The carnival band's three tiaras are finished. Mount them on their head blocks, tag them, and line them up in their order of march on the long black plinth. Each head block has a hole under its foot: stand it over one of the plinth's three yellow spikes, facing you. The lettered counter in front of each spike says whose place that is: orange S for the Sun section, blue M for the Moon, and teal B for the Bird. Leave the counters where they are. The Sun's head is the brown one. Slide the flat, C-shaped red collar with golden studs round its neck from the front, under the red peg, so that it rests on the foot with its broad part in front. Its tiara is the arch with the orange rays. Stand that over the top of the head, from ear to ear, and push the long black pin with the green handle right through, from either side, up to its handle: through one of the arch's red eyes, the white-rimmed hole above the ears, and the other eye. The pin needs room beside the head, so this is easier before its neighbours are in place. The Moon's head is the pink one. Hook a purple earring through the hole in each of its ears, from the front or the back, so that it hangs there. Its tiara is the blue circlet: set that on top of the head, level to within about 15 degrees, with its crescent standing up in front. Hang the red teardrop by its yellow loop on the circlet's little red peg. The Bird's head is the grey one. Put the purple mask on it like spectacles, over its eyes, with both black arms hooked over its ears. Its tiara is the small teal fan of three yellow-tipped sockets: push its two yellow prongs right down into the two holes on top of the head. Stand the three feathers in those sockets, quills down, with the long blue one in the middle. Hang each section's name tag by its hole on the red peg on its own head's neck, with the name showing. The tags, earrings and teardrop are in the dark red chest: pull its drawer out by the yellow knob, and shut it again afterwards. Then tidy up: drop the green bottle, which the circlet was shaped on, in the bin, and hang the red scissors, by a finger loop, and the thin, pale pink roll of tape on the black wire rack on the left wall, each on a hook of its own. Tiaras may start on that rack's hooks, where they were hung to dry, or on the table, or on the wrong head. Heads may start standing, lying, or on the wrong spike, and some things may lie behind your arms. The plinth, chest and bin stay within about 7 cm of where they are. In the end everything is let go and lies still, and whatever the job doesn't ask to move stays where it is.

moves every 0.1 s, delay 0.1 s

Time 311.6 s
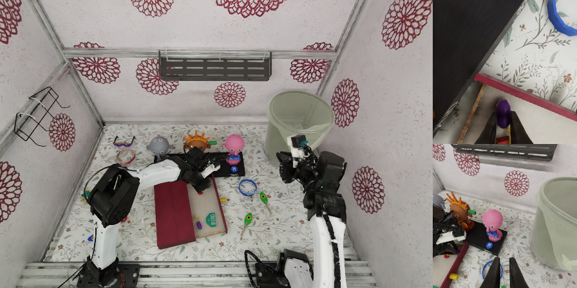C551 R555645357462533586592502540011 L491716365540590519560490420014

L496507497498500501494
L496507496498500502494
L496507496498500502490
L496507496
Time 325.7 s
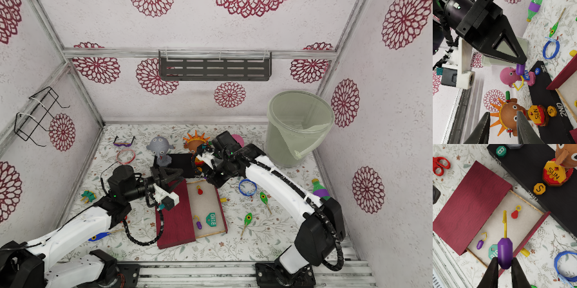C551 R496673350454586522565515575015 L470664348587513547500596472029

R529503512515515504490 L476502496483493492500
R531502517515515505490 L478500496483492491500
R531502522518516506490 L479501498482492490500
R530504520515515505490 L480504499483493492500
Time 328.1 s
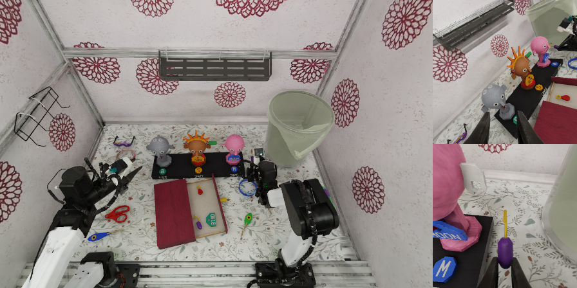C551 R544703391490541591599499512015 L432655353557518580570540441029

R495480526514509504490 L472490504483485486500
R500483515510507504490 L471491504482485486500
R505483507508506503490 L472494504481485485500
R505484505507506503490 L475496503482487486500
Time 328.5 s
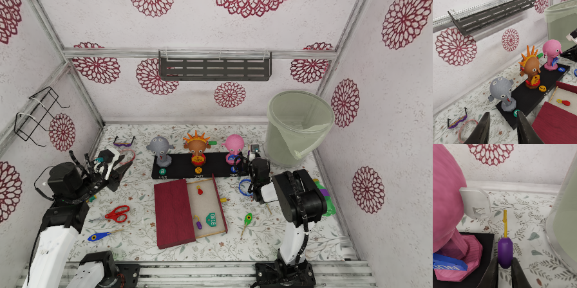C551 R541702397492535593600500508015 L424650354548522585582524448029

R505485505507505503490 L482499502484490488500
R504486505507505503490 L485500500486491490500
R503488504506503502490 L488499499488492492500
R501492503504502501490 L488497499490492493500
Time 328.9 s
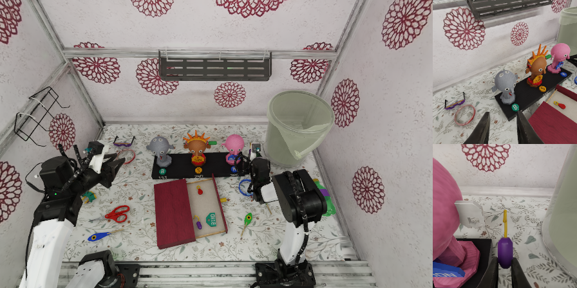C551 R542699398495530595600501504015 L419651355543530585588508453029

R500497501 L488495500492492494500
L490497500494494495500
L491496501495495496500
R500503500 L491494501496495497500
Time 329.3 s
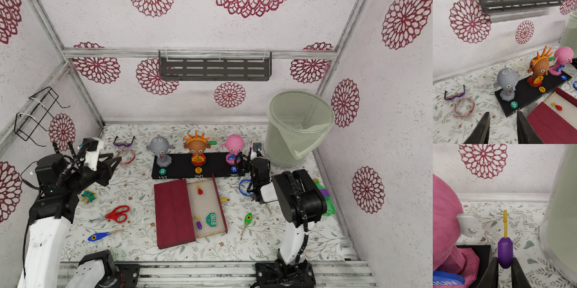C551 R543697398496528596600502503015 L417650355540532586591501458029

R500502500 L492491502496495498500
L493492501498496499500
L495495500498497499500
L496498499498497499500
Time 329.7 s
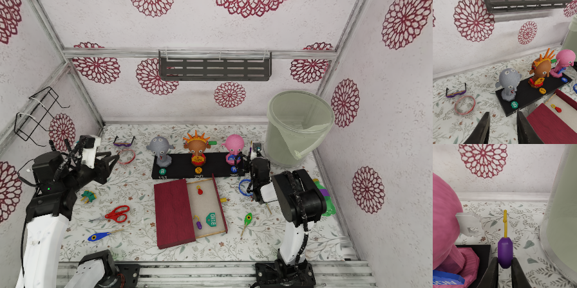C551 R543698398496528596600502503015 L415648355538533586592499460029

L496499499
L496498500
L497498500
L497497500
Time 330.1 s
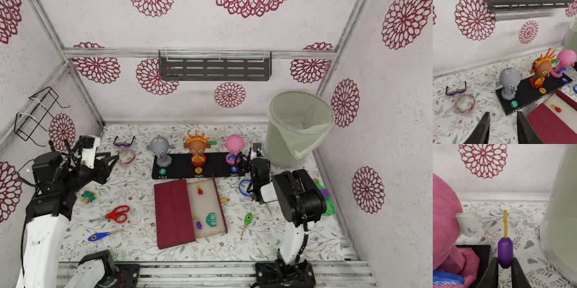C551 R543698398496528596600502503015 L415649355537534586592497461029

L498497500
hold
hold
hold
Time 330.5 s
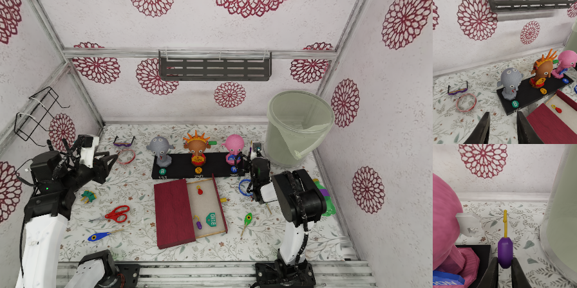C551 R543698398496528596600502503015 L414648355536534587593497462029

hold
hold
hold
hold
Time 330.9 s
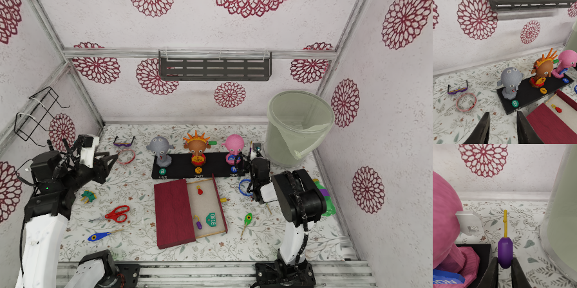C551 R542698398496529596600502504015 L414648355536534587593497462029

hold
R496501500499499501490
R491501500498497503490
R489501501498497505490
R486500500498498507490
R485499500498499507490
R486499500499499507490
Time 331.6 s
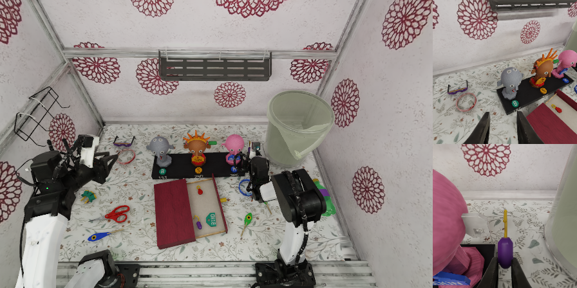C551 R539698399493530595600505506015 L414648355536534587593497462029

R491499500499500505490
R493498499500500502490
R492498498501499499490
R494499495502499498490
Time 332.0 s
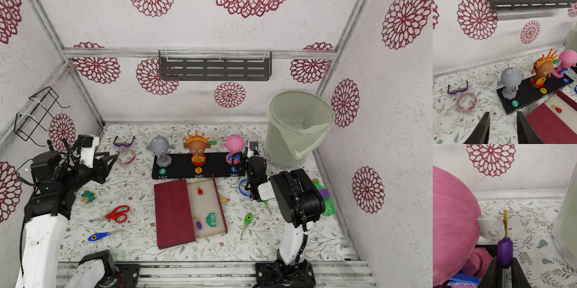C551 R537698399490531595599508507015 L414648355536534587593497462029

R497500493502500497490
R501500493502501497490
R502500494502501498490
R502498496503501499490
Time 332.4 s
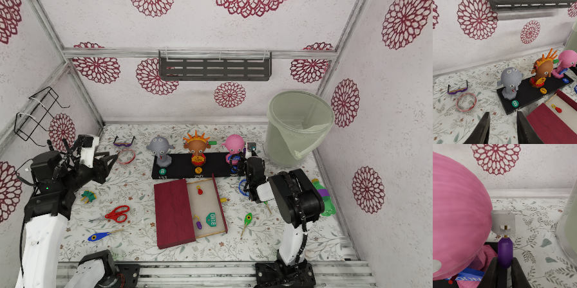C551 R535699397490531594599506509015 L414648355536534587593497462029

R502497497503501499490
R502497497503501499490
R502499497
R502499497
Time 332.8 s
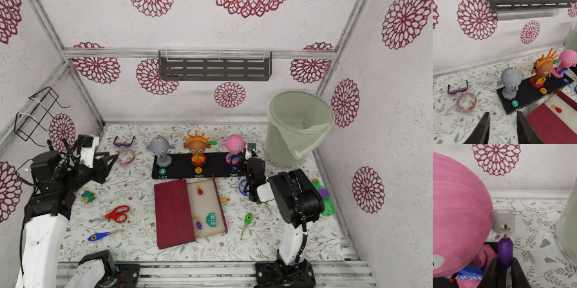C551 R536698397490530595599506509015 L414648355536534587593497462029

R501498499
hold
hold
hold
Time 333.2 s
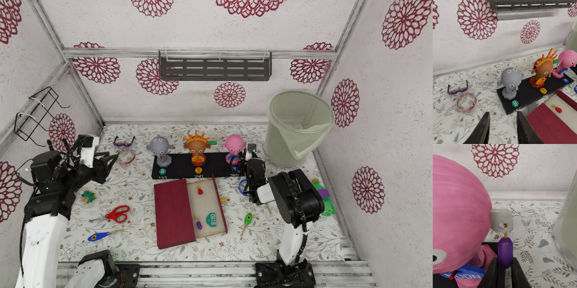C551 R536698397491528596600505508015 L414648355536534587593497462029

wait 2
R501502499499500499490
R502503498499499497490
R502503498499499497490
R502503499
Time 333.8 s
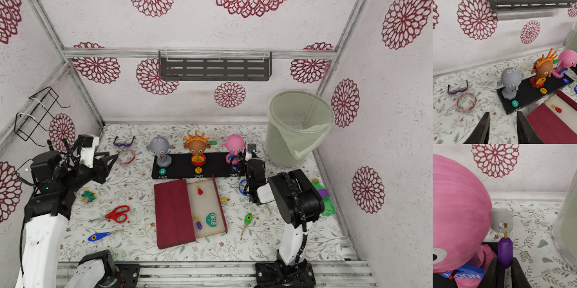C551 R536698396491529595600503508015 L414648355536534587593497462029

hold
hold
hold
R500500499500501503490
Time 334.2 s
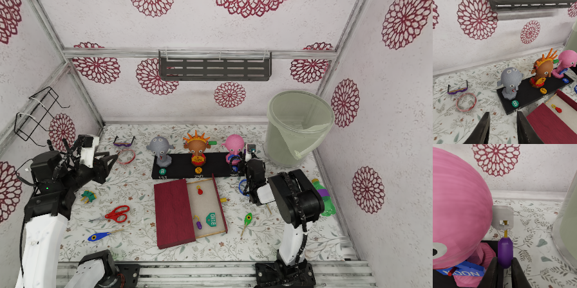C551 R536698396491529595600502509015 L414648355536534587593497462029

R497499497500501506490
R497499496501501508490
R496498495501501508490
R498498496502501505490
R500499496502500502490
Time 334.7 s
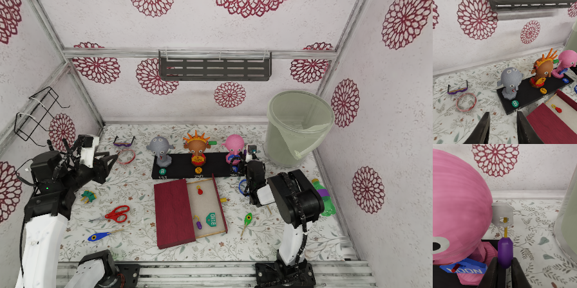C551 R535698395490528596599507508015 L414648355536534587593497462029

R502499496502500500490
R502500495502500499490
R502500497
R501500498
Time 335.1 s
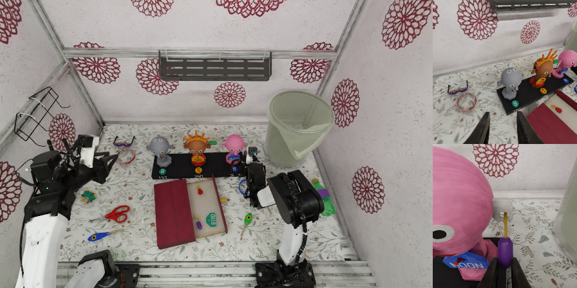C551 R536699394490526596599507509015 L414648355536534587593497462029

hold
hold
hold
R501500500500501500526
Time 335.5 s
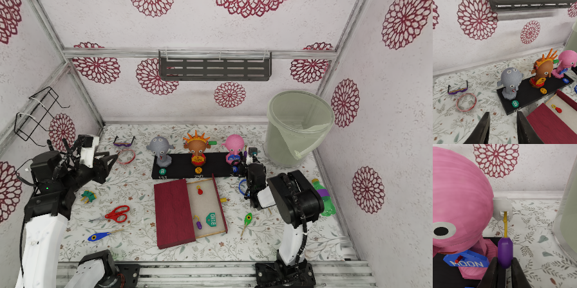C551 R536698393490526596599506509015 L414648355536534587593497462029

R501500500500501500526
R501501500500500500520
hold
hold
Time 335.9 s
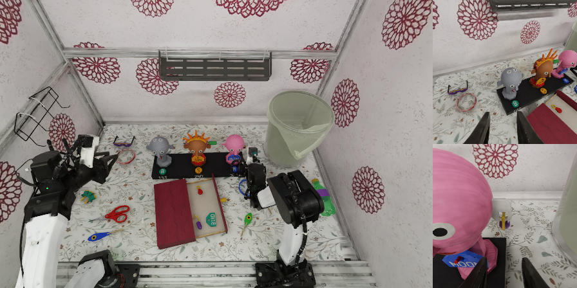C551 R536698393490526596599506508039 L414648355536534587593497462029

hold
hold
hold
hold
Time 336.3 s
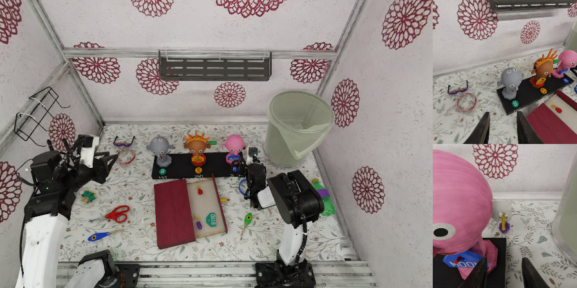C551 R536698393490526596599506508039 L414648355536534587593497462029

hold
hold
hold
hold
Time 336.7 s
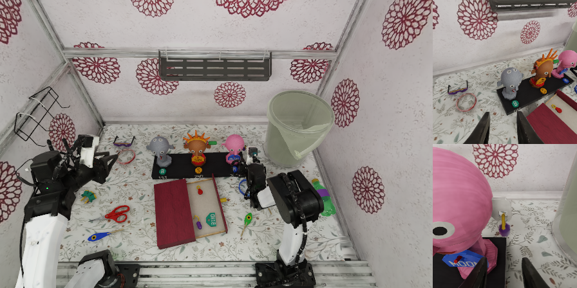C551 R536699393490526596599506508039 L414648355536534587593497462029

hold
hold
hold
hold
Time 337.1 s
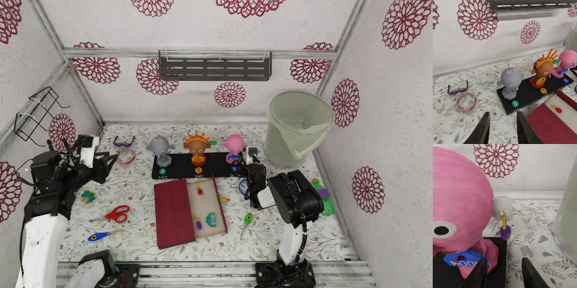C551 R536699393490526596599506509039 L414648355536534587593497462029

hold
hold
hold
hold
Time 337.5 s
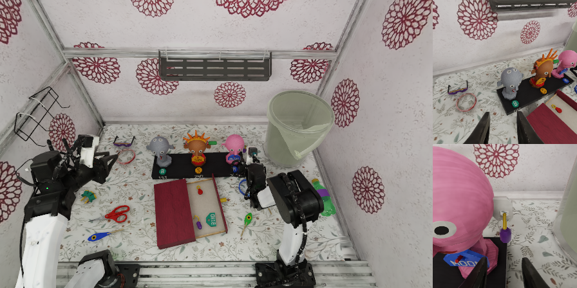C551 R536699393490526596599506509039 L414648355536534587593497462029

hold
hold
hold
hold
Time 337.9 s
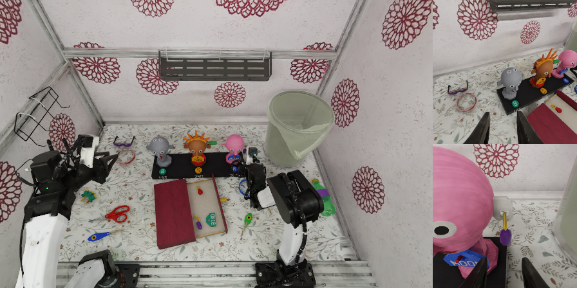C551 R536699393490526596599506509039 L414648355536534587593497462029

hold
hold
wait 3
R500499492 L507509496496494500500
R501498484499500500500 L514518491491487501500
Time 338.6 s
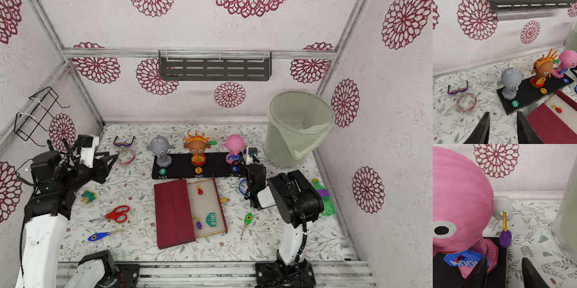C551 R536699393490526596599506509039 L414648355535535587593497463029

R502495476498500499500 L522526485489482501500
R501486474498499499500 L519536481486478501500
R501483477 L509541484484475501500
R504482475497498498500 L505542486484474501500
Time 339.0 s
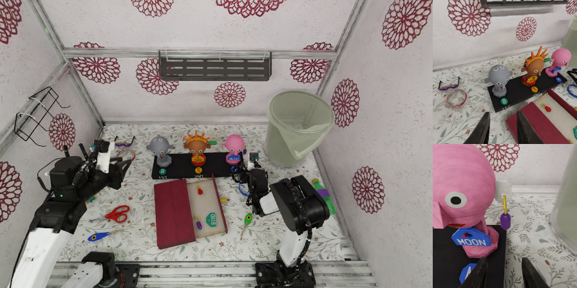C551 R537697385488528595599506510039 L429650348532539586594495468029

R507484471493497497500 L505541486485474502500
R507481467492495497500 L508542485486475503500
R507476469492493497500 L508541484486475504500
R509480471491493497500 L508540484487475505500
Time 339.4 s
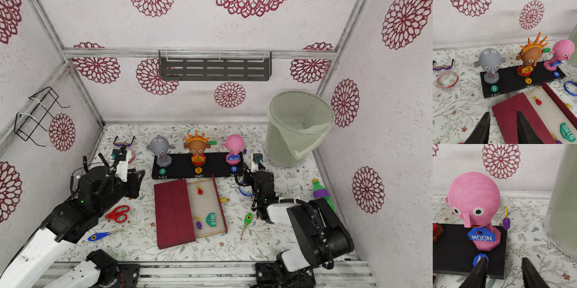C551 R538686377485527595599505514039 L440659343522550584597491479029

R510483472489492497500 L508536484489475505500
R506495479489494497500 L497521490494479505500
R504490483490493497500 L497515490496480504500
R504481486492492498500 L500514487497481504500
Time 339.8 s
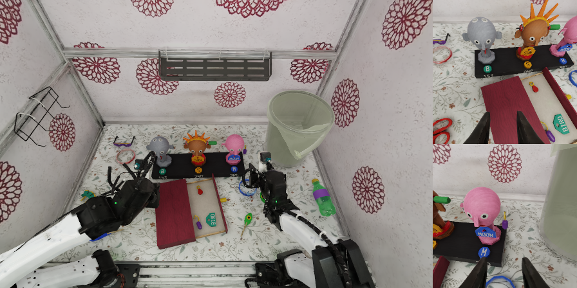C551 R541680370480533592598504519039 L447668338510561579599492493029

R508466484495491499500 L511518482495483505500
R505469487497492500500 L504517487496485506500
R503472485496491499500 L500519488496484507500
R503476484494490499500 L501516485496484507500
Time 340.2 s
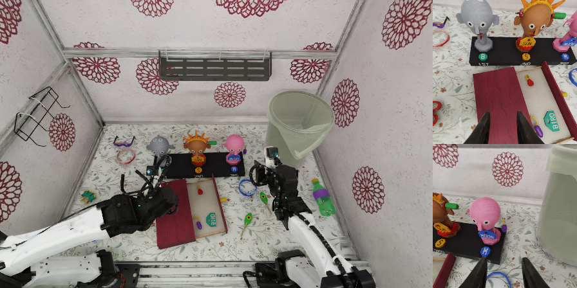C551 R544669367475533591597504525039 L456673333503567574600492503029

R507467482495489499500 L510517482496485508500
R504469484497491499500 L503516486497488509500
R503470481497489499500 L500517487497487510500
R505473479496489499500 L501516486497486510500
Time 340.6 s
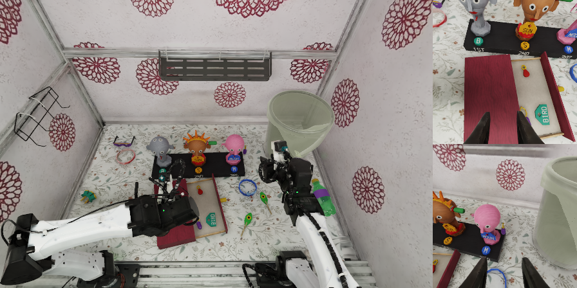C551 R548659365470534589595503531039 L465678328497572569599492512029

R510467477496489500500 L509518483495486510500
R504472480498490500500 L501516485497490511500
R502478481499491500500 L499518484495489511500
R504485482499493500500 L501519482494489511500
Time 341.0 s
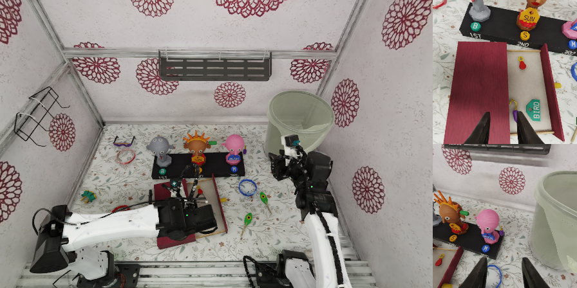C551 R553650362465534587593502536039 L474683325490576565597493523029

R510482484499496499500 L509522479492489512500
R505482487500497499500 L510528477490488513500
R497487489500496500500 L507530478490487513500
R494496490499496501500 L504529479490487513500
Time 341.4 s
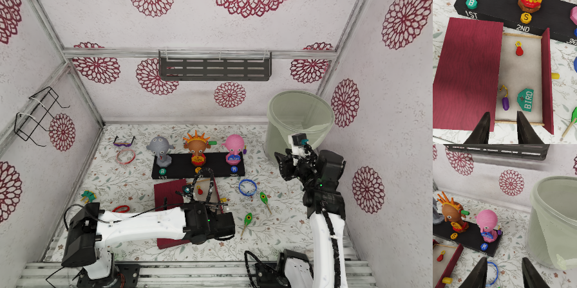C551 R557645360465533588593500537039 L486690319484581556594496533029

R495498491498497501500 L499530481490488514500
R496497492 L494528484491489514500
R497497493 L489525487492491514500
R498496494 L485520489493492514500
